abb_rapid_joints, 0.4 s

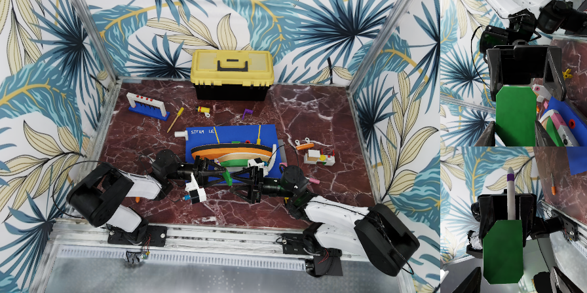R joints 42 63 11 49 -44 105, 142 -22 185, 6 100 -4, -32 -2 -95, 66. L joints -34 82 16 69 58 71, 169 17 189, -4 -100 4, -30 -2 -95, 37. Camera -179 10 979, 50 2 -87, 5 -100 1
T_ROB_R: MoveAbsJ [41.6,63.1,11.3,48.6,-44.2,104.8], vmax, fine, tool0;
T_ROB_R: g_MoveTo 66.0;
T_ROB_L: MoveAbsJ [-34.0,82.1,16.0,69.4,58.2,71.0], vmax, fine, tool0;
T_ROB_L: g_MoveTo 37.0;

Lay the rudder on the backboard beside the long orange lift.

T_ROB_R: MoveAbsJ [43.9,65.2,13.1,50.3,-40.8,106.0], vmax, fine, tool0;
T_ROB_L: MoveAbsJ [-34.0,82.1,16.0,69.2,58.2,71.0], vmax, fine, tool0;
T_ROB_L: g_MoveTo 0.0;
